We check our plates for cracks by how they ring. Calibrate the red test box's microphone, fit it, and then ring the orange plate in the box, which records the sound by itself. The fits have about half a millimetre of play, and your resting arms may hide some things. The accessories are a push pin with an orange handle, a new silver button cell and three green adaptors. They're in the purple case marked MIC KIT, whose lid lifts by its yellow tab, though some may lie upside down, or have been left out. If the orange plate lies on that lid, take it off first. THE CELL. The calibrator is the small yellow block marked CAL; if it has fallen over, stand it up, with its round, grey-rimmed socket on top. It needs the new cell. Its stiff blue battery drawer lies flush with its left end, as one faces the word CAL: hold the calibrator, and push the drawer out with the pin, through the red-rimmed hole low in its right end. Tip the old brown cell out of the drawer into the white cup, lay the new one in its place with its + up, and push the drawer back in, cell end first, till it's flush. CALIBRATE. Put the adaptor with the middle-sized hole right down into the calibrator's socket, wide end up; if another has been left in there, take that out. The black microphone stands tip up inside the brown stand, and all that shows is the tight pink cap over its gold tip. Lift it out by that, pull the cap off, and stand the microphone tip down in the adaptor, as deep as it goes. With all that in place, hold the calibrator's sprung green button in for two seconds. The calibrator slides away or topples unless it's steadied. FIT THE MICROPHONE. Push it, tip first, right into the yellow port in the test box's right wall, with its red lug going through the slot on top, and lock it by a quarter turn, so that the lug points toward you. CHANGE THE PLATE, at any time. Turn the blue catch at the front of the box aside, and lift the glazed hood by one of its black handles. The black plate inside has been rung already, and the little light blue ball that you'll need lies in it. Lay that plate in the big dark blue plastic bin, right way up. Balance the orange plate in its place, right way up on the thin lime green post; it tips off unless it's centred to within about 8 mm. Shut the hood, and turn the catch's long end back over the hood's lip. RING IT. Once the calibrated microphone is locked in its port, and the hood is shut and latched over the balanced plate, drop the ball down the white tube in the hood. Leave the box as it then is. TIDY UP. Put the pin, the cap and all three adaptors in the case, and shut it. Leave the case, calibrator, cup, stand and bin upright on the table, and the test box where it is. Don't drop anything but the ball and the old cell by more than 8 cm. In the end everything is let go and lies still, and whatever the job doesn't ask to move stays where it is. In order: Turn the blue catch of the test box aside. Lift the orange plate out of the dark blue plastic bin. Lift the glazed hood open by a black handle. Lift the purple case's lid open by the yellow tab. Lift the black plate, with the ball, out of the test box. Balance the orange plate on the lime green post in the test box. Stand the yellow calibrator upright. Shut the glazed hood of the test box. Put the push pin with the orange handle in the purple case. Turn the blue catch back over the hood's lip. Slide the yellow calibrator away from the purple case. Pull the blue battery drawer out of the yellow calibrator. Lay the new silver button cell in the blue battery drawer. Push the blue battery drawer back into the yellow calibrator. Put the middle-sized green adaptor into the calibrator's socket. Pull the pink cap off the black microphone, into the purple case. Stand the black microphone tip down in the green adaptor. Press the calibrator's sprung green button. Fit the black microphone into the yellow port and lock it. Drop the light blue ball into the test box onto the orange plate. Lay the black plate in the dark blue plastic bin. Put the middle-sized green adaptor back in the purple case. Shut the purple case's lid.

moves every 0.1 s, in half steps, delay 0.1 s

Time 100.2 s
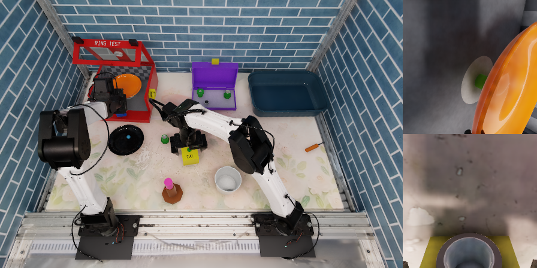C559 R486705348502600491599500516090 L410695411499568574497426568004

L502506494
L501504496
L501504496
L499502497
L499504497
L499504497
L499504497
L499502497
L499502497
hold
L499502497
R500496500502500501460 L499502497500500500523
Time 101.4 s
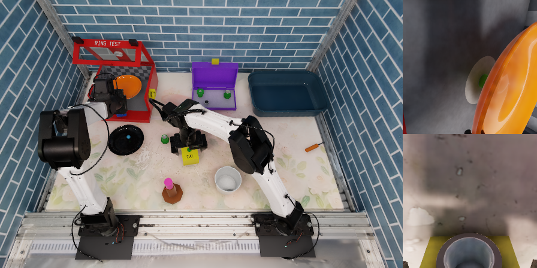C559 R486705348502600491599500516090 L410695410499568573497427568004

R500496500502500501460 L499502497500500500523
R500496500502500501460 L499502497500500500517
R500496500502500501460
R500496500500500500460
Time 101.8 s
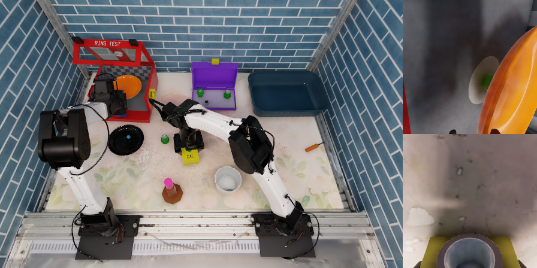C559 R486705348501600491599500516064 L410696410499569572497428569025

R500496500500500500460
R502466504507496507490 L501472477
R507434507513492513490 L502448453
R515428510523488523490 L504422447507508512500
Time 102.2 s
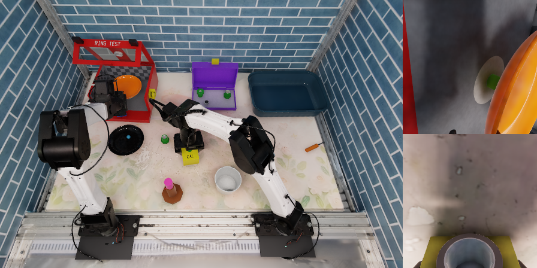C559 R487705347501600492599500516064 L410697407499570571497429570025

R515426517532482531490 L507400457516518523500
R515440524539480535490 L508404477520526535505
R509452537542480538490 L510424485519530541505
R503458543544478539490 L509432494519532544506
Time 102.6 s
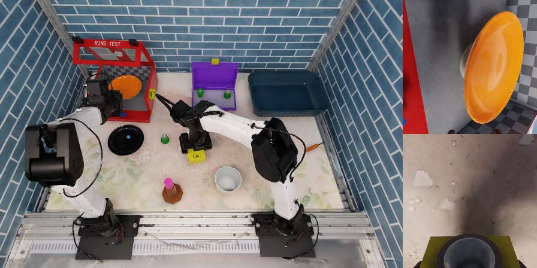C559 R493696345488599503596511525064 L411683400498564576510424564030

R496456543545476541490 L514430497521534548500
R491448542546474542490 L517422499526536548505
R489442543547474545490 L518412502529538548500
R486440543548474546490 L515410503530538549505
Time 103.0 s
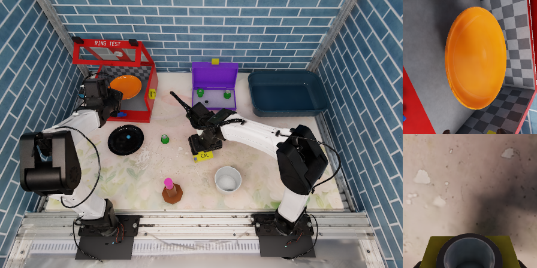C559 R498694346475596515592518535064 L412678398498560580532425558035

R484438542548474546490 L518410502529538548500
R484436542548474546490 L517412499529538548505
R482430541550472547490 L518414498529540548500
R482426541552472549490 L518414498529540548500
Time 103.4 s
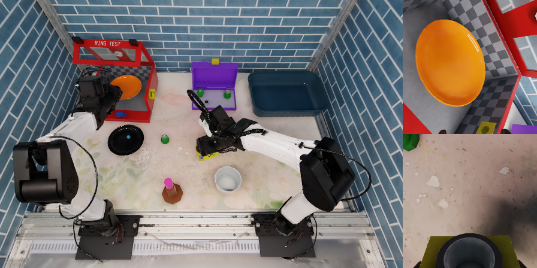C559 R502690347458587527584526547064 L413668398500552585555429544041

R484422539555470548490 L518414498529540548500
R481420540555470548490 L516412501530538549500
R481418540557470547490 L512408500530538549500
R478418541557470547490 L512404503533538548505
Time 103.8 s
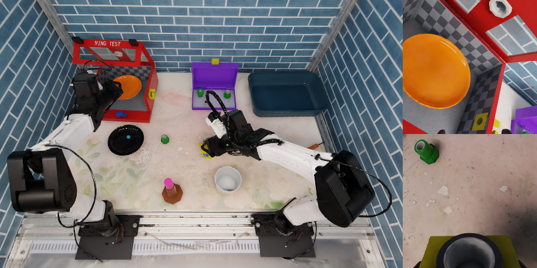C559 R506687348442574534574531559064 L415661396505546589575440527041

R478416541559468549490 L514398504535538549505
R476424544558468546490 L516396508536538548500
R475430546558468546490 L519394510537540549500
R470436550561468545490 L519398510536540548500
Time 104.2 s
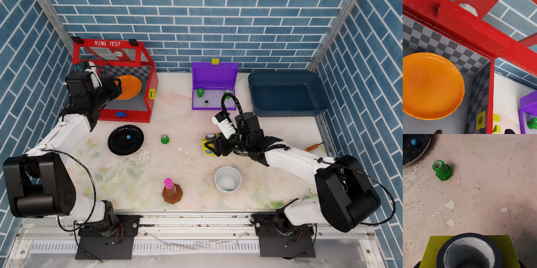C559 R507685351428557539563532571064 L416655396512541591589455509046

R468448553562468544490 L519406510535540549500
R454460566566470541490 L518414512533540548505
R445462576570472539490 L518428512530538546505
R450450565565478533490 L515444510522530536500
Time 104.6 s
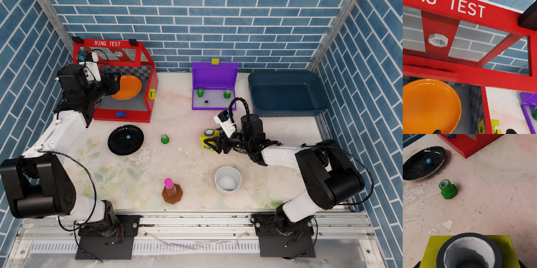C559 R504690358416538538549528582064 L418645398521532592596477486050

R449446567563482527490 L514460512518528531500
R444440573564486526490 L513468513516526530500
R437460581561488524490 L512468515516526530500
R441490571553490521490 L513462516517528533500
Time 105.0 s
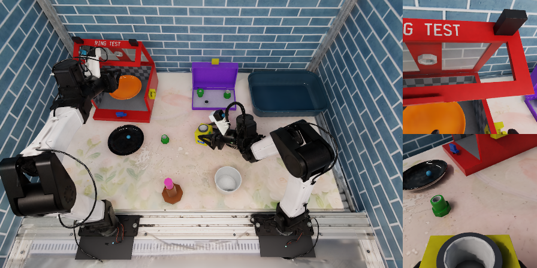C559 R498693368411525539544517588064 L419643399527531591596490475050

R443504561550488519490 L513456516520530532500
R448502554548490518490 L513458513520528532500
R466498537541492515490 L514460514522532536500
R483512515527496510490 L518460517522534539500
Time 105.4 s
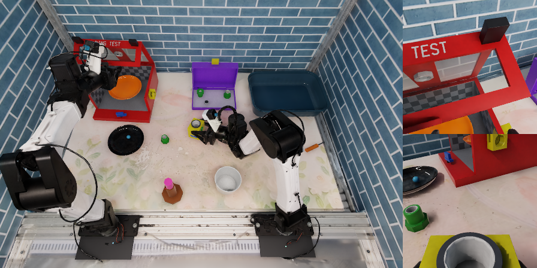C559 R491698376409515538539506592064 L420639401533530589593506463050

R493508503519496508490 L517458521525538543500
R494506501513498506490 L517458521525538545500
R494504501509498504490 L517462518525540545500
R494504501508498503490 L518464517524540544500
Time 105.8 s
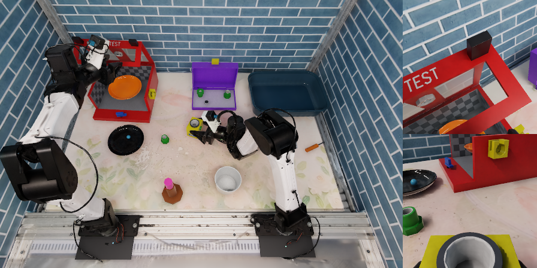C559 R491699376408511538539502592064 L422635405542529586583527451050

R494504501508498503490 L518466517524540544500
R494504501508498503490 L519468515524540544500
R496504502506498502490 L520470513522540543500
R496504502 L518474512521540545500
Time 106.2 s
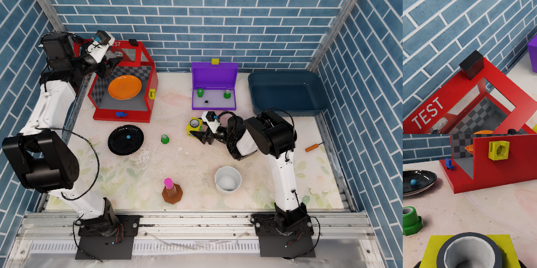C559 R490699377408509538538500592064 L423630409550530581566548442050

L520476513521540545500
L522482514519540544500
L537494524517538540500
L551504531515538536500
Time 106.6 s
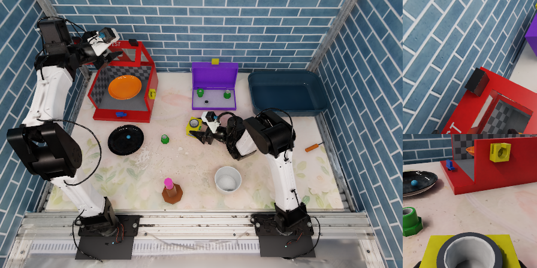C559 R490699377408508538538499593064 L424626414555533577544567440050

L545510523510530525500
L549516520505522515500
L541514518503514507500
L538506523505510503500
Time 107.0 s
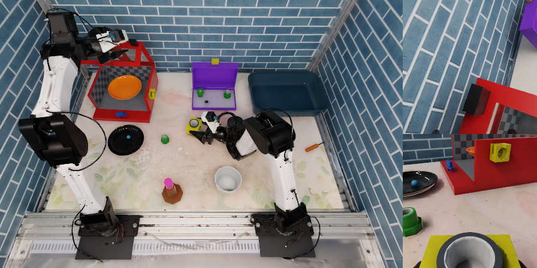C559 R490699377408508538538499593064 L430629418559538572530572437050

L530500520506506502500
L523498520506504502500
L517494521506502502500
L518492524507502500500
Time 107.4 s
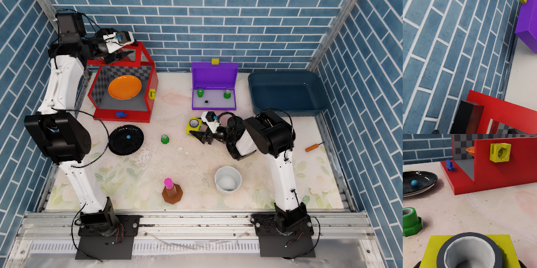C559 R490699377408508538538499593064 L433631421560539570529572436050

L518494524507502500500
L519494522507502500500
L518492524507502500500
L517488521508502498500
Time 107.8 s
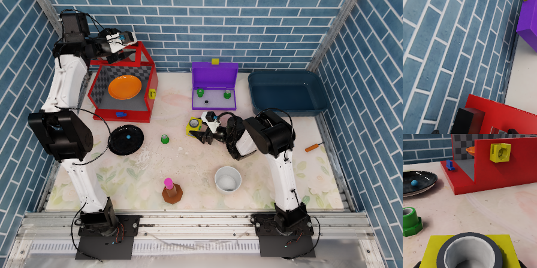C559 R490699377408508538538499593064 L434633423559539570528572436050

L515486517507502497500
L512484510507502497500
L511484509507502497500
L511484509507502497500
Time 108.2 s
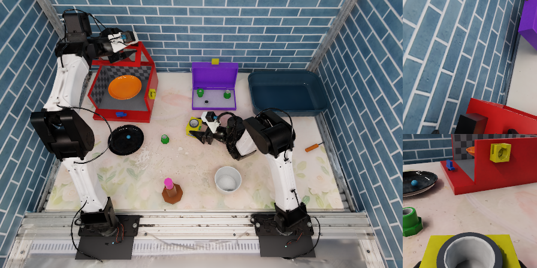C559 R490699377408508538538499593064 L435633424559539571528572437050

L511486509507502497500
L510486507
L508490506
L503494502
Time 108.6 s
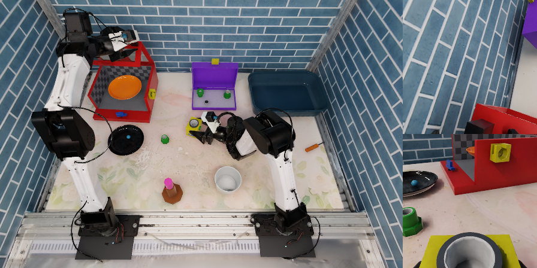C559 R490699377408508538538499593064 L436632425560537571529573438050

hold
hold
hold
hold
R501502498497500501520 L501502498498502499487
